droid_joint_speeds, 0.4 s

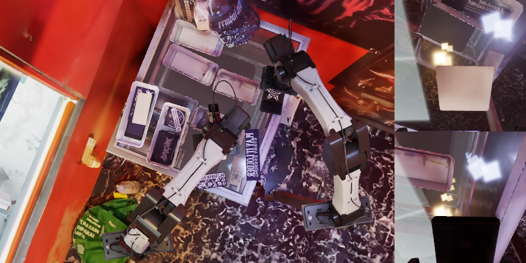R joints 17 128 106 -67 0 36, 413 -178 51, 0 1 -100, -31 -95 -1, 65. L joints -47 115 91 -67 0 -45, 253 35 71, -2 1 -100, -4 -100 -1, 83. Camera 188 96 1333, 9 -1 -100, -14 -99 0

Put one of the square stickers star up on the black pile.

[0.00, 0.02, -0.06, 0.07, 0.00, 0.00, 0.33, 0.00, 0.00, 0.00, 0.00, 0.00, 0.00, 0.09]
